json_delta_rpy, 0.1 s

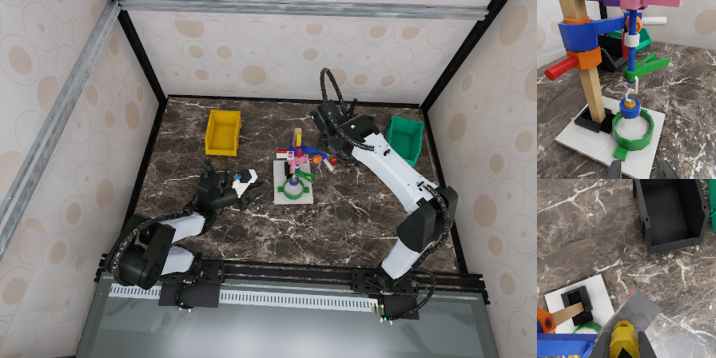R 364 -122 229, 51 -11 -85, -28 -96 -4, 18. L 253 95 143, 44 -87 -23, -89 -45 0, 26. Camera -156 48 978, 46 3 -89, 5 -100 0

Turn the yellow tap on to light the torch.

{"right": {"position": {"x": -0.9, "y": -0.6, "z": 0.5}, "rotation": {"roll": -0.3, "pitch": 0.8, "yaw": 1.4}, "grip": 0.00}, "left": {"grip": 0.28}}
